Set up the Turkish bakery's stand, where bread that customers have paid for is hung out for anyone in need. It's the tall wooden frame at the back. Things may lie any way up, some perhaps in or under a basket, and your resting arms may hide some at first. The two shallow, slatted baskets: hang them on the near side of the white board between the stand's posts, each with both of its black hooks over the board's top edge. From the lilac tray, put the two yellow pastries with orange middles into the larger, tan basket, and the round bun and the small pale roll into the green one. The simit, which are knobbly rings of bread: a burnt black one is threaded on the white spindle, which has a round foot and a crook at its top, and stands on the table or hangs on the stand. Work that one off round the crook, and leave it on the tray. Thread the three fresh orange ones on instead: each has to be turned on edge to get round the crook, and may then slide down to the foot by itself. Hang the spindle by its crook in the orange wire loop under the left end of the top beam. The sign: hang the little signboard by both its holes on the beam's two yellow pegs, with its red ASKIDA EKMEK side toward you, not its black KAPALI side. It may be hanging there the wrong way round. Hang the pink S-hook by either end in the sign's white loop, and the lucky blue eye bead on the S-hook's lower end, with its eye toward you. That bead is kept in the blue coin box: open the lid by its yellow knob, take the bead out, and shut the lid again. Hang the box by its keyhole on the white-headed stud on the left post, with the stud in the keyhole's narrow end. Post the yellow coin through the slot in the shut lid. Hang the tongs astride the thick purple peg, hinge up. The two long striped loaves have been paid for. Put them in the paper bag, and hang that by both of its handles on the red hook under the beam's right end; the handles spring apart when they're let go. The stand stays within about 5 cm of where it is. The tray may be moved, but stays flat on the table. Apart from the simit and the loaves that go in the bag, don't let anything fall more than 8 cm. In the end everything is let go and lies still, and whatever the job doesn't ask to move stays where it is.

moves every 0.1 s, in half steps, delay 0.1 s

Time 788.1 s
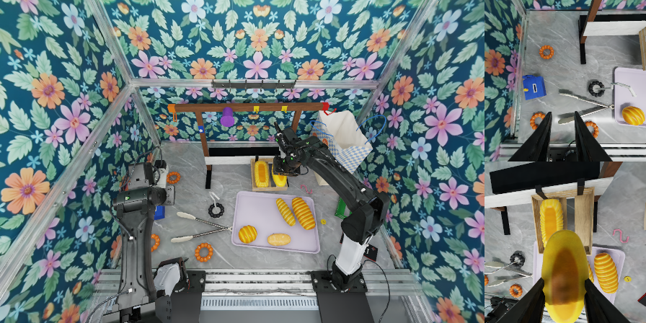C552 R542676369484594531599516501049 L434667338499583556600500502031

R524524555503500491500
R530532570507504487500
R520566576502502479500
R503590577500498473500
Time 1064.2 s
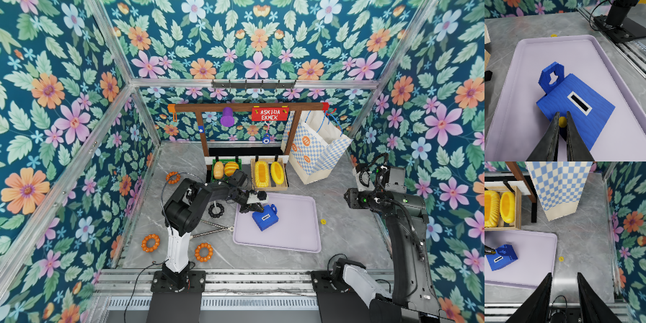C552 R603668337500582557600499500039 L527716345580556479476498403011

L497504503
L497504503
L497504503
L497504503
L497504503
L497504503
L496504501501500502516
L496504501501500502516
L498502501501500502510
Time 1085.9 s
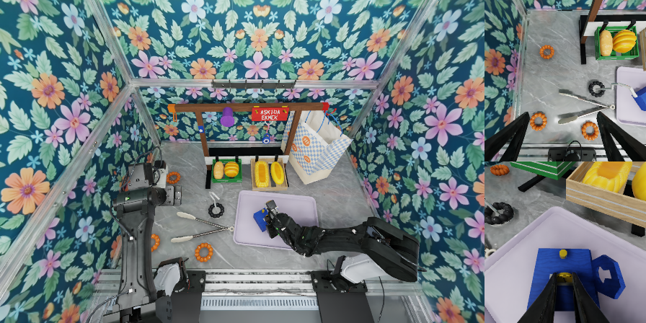C552 R532718338462561569586497550024 L433667338499583556600500503092

R482468508508498512500
R482470508508498512500
R482470508508500512500
R482470508508500512500
R482470510508500512500
R485470511508500512500
R485472511507500510500
R484472509507500510500
R484474509507500510500
R487476511507500510500
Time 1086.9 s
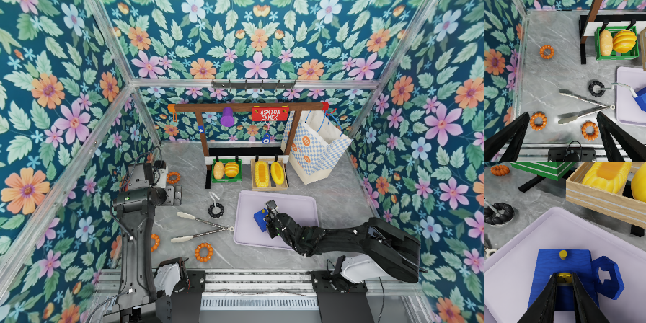C552 R532717338462561569586497550024 L433667338499583556600500503092

R486478509507500508500
R490482507504500507500
R494488506
R493490504
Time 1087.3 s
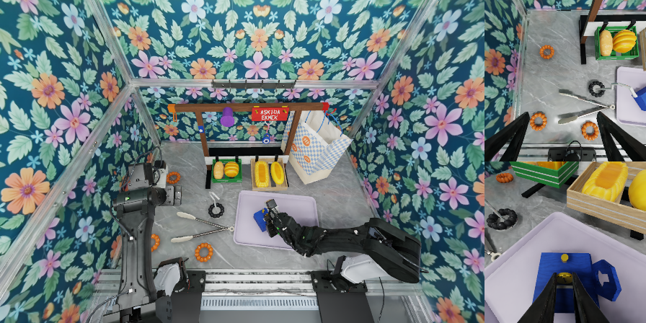C552 R531716338460559570586499550024 L433667338499583556600500503092

R495494504
R496498501
hold
hold
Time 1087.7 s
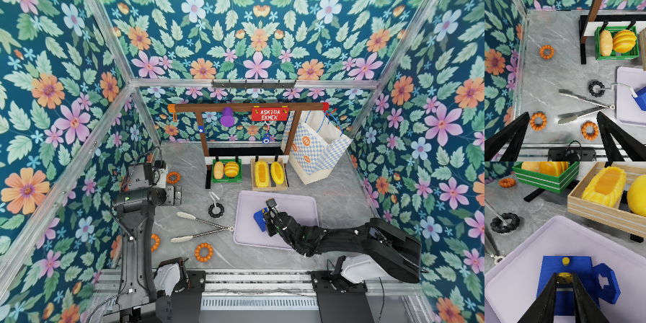C552 R530714339459557571586499550024 L434667338499583556600500503092

hold
R502504499
R502506499
R502510499
R501512497
R501514497
R504518499
R506524498
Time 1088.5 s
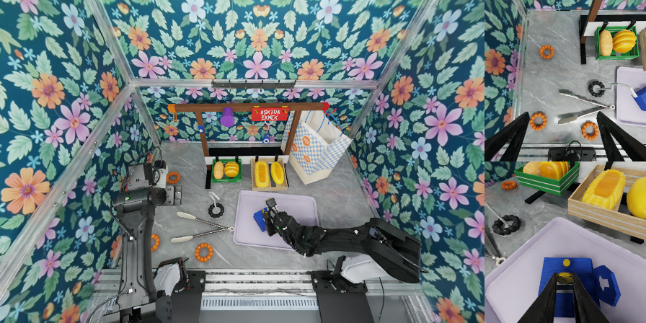C552 R529714339458556571586500550024 L434667338499583556600500503092

R506526498
R507526496
R509522495
R508520493
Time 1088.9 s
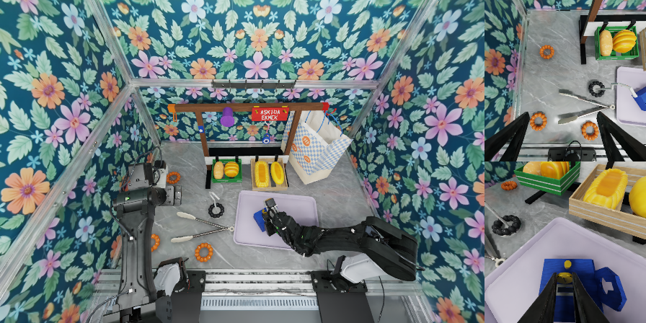C552 R529714340458556572586500550024 L434667338499583556600500503092

R510522493496500495500
R510522493496500495500
R510522493496500495500
R509518495
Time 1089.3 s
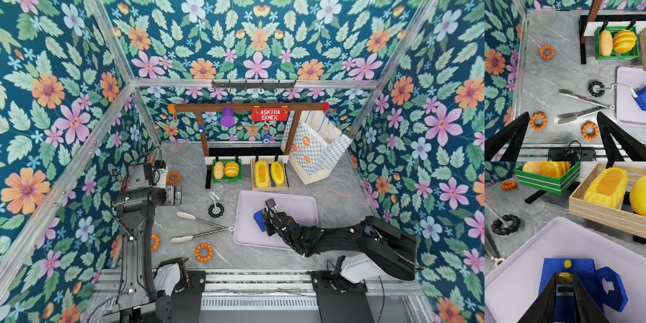C552 R529715340458556572586500550024 L434667338499583556600500503092

R507514496
R507514496
R506514494496500495500
R506514494496500495500
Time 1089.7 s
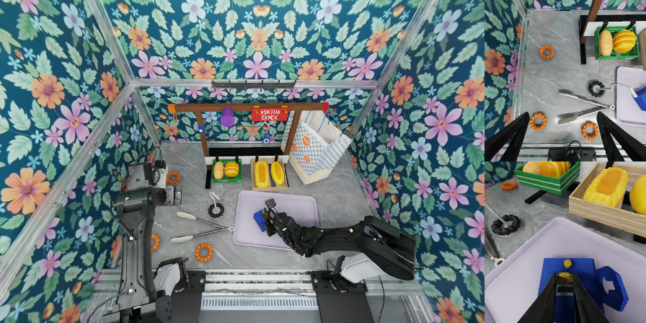C552 R529715340458555572586501550024 L434667338499583556600500503092

R507514496496500495500
R509514495496500495500
R507514496496500495500
R506514494496500495500
R507514496496500495500
R507512496496500495500
R506506498
R503500497499500498500
R504496499499500496500
R504492501496500495500
R504492501496500495500
R504492499
R504492499
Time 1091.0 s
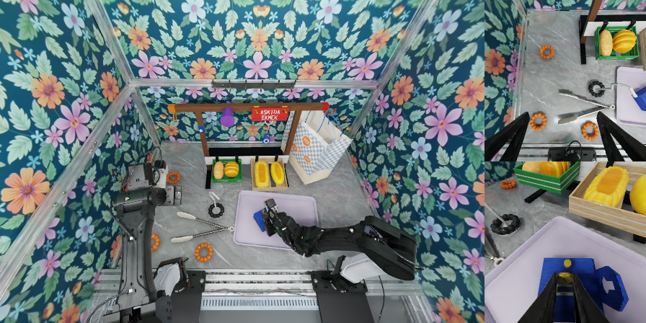C552 R529715339458556571586500550024 L434667338499583556600500503092

R504492501
R503492501
R503492501
R503492501
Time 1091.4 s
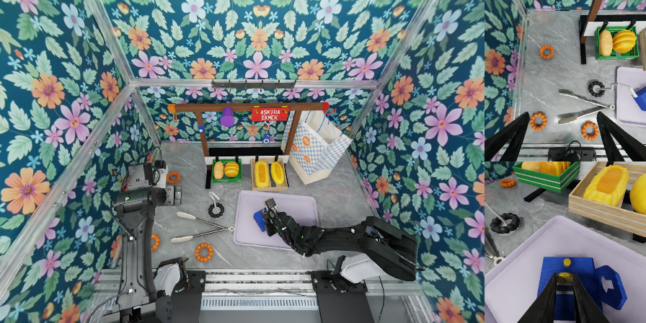C552 R529715339459557571586500550024 L434667338499583556600500503092

R501492502
R499492503
R497492503
R495492504
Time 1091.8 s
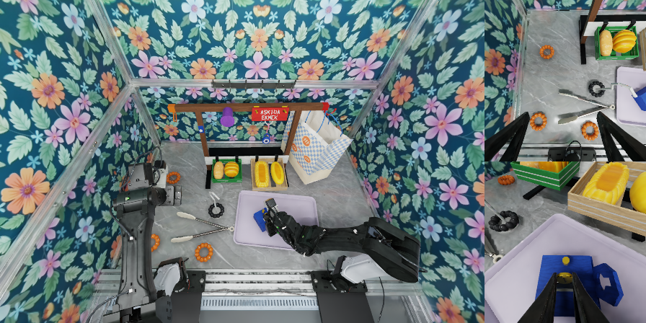C552 R530715339459559570586499551024 L434667338499583556600500503092

R495492504
R497492503
R497494503
R496496501
R496498501
R496500501
R496502501
R496506501
R497510503
R497514503
R497512503
R498512501
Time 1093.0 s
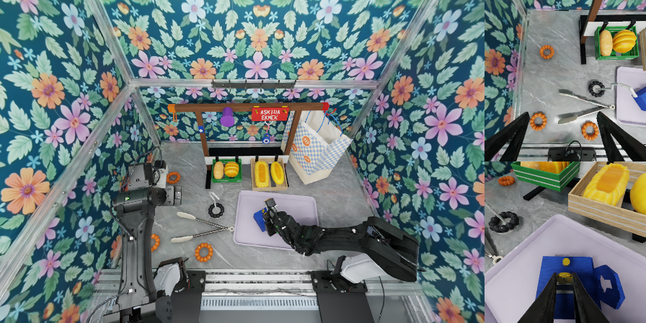C552 R529715339459558571586499551024 L434667338499583556600500503092

R501514497
R501512497
R501514497
R501512497
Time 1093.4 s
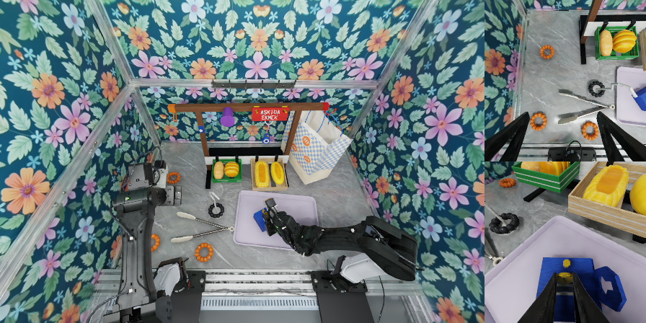C552 R529715340458557571586500550024 L434667338499583556600500503092

R503512497
R503512495
R505512494
R505512494
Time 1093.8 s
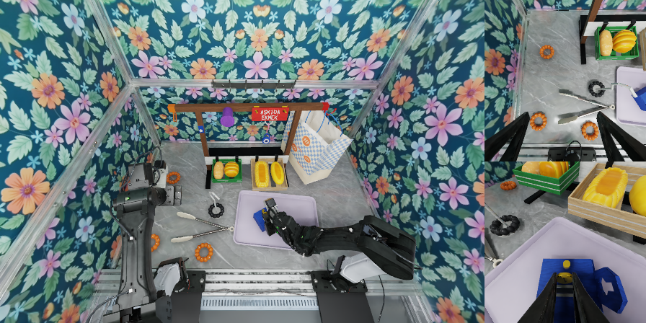C552 R529715340458555572586500550024 L434667338499583556600500503092

R505512494
R505512494
R505512494
R503504497499500496500
R502498499499500498500
R504496492
R507492487497500497500
R508492487
R510492491
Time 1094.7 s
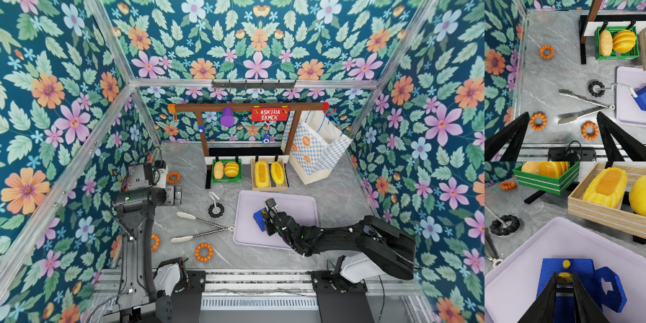C552 R529715340458556572587500550024 L434667338499583556600500503092

R504492492
R502492493
R502492493
R503492495
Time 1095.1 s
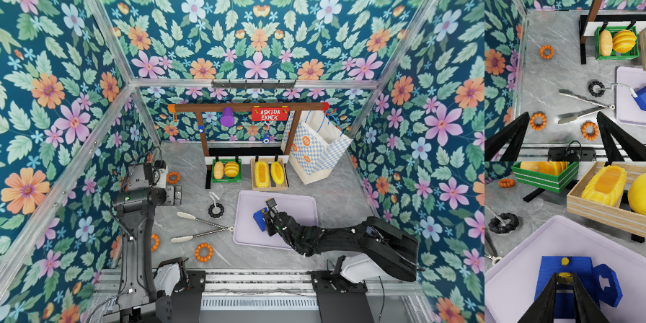C552 R530715339459557571587500550024 L434667338499583556600500503092

R501492496
R499492498
R495488504
R487474511507500510500
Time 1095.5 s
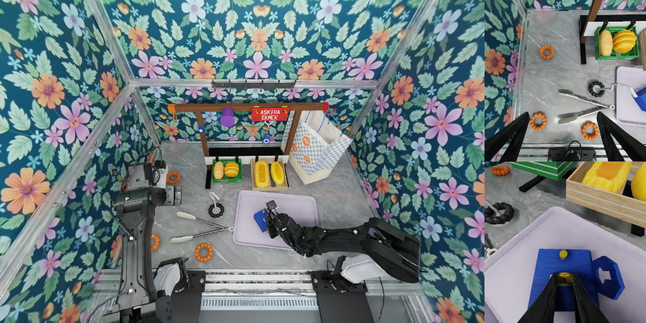C552 R532718337462561569586497550024 L434667338499583556600500503092

R485472511507500510500
R485472511507500510500
R485472511507500510500
R485474511507500510500
R487476511507500508500
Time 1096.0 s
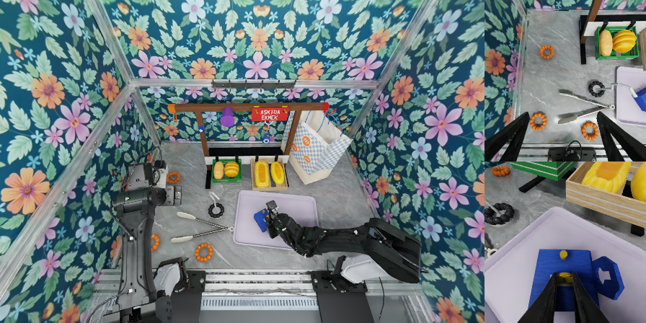C552 R532717338461561569586498550024 L434667338499583556600500503092

R490482507506500506500
R492486507504500505500
R494490506
R495492504
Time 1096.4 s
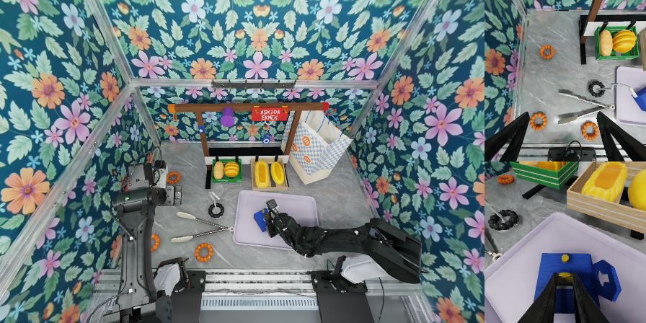C552 R531715338459558571587499550024 L434667338499583556600500503092

R499496503
hold
hold
hold
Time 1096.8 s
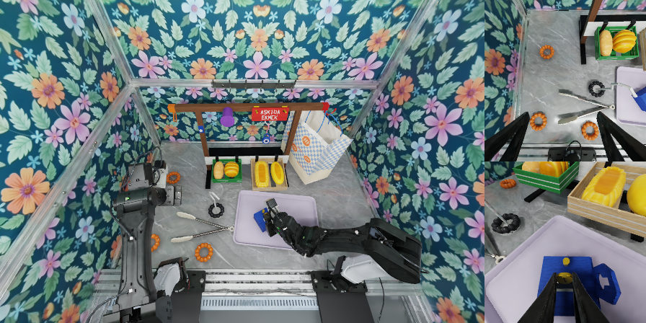C552 R530714339459557571586500550024 L434667338499583556600500503092

R502504499
R502504499
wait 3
R502504499
R502504499
R502506499
R502508499
R502510499
R502510499
R504512499
R504514499
R503516501
R504520501
R504524501
R504520499
R505518496
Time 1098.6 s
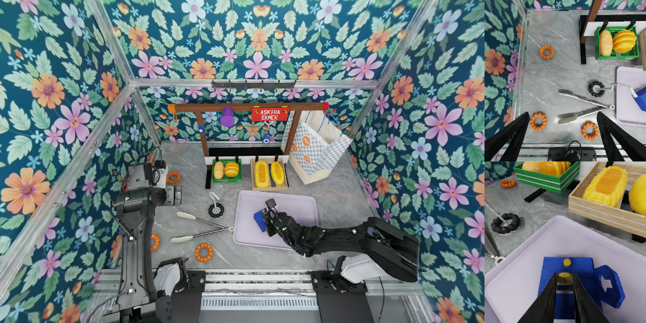C552 R529715339458557571586500550024 L434667338499583556600500503092

R507516496
R507518496
R507518496
R508518493
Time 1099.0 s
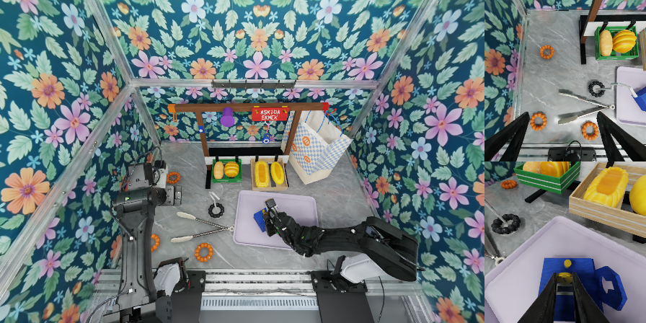C552 R529715339458556571586500551024 L434667338499583556600500503092

R508518493
R507514496
R507514496
R507514496496500495500
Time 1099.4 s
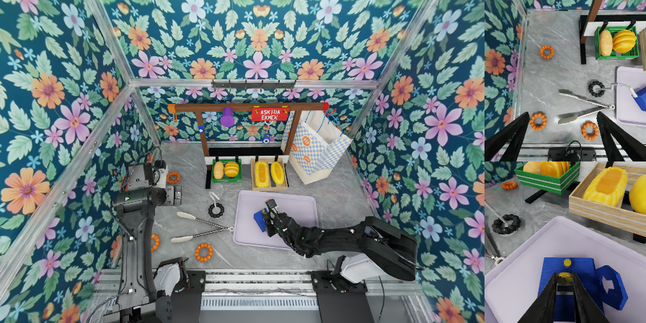C552 R529715339458555572586501551024 L434667338499583556600500503092

R507514496496500495500
R507514496496500495500
R507514496496500495500
R507514496496500495500
R507514496496500495500
R507514496496500495500
R507512496496500495500
R507512496496500495500
R505506496
R504502499499500498500
R503496501499500496500
R501492504496500495500
R501492504496500495500
R501492504
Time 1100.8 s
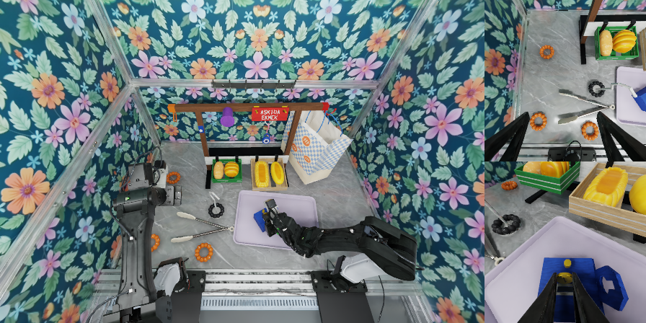C552 R529715339458556572586500550024 L434667338499583556600500503092

R501492504
R501492504
R501492504
R501492504
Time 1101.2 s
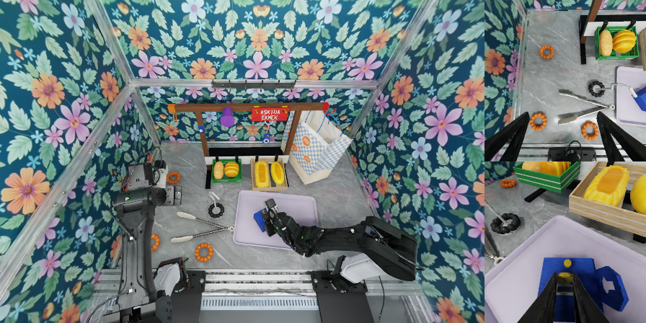C552 R529715339458557571586500551024 L434667338499583556600500503092

R501492504
R501492502
R501492502
R499492503
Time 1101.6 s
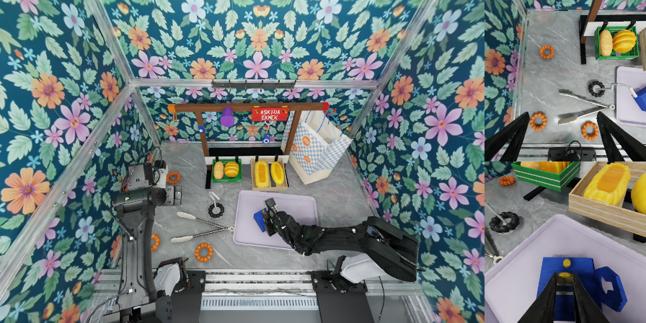C552 R529715339459558570586500551024 L434667338499583556600500503092

R499492503
R497492503
R497492503
R497494503
R496496501
R496498501
R496500501
R496504501
R496506501
R496510501
R497514503
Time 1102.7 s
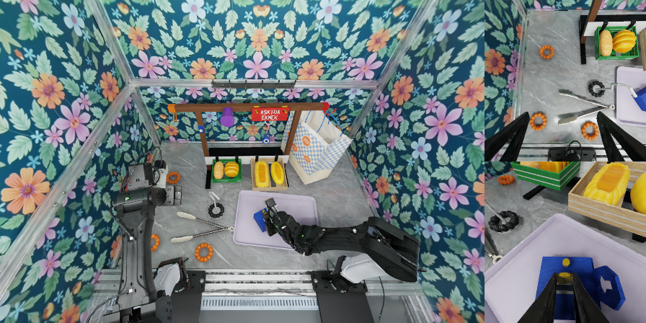C552 R530715339459558570586499551024 L434667338499583556600500503092

R496512501
R497512499
R499514498
R499514496
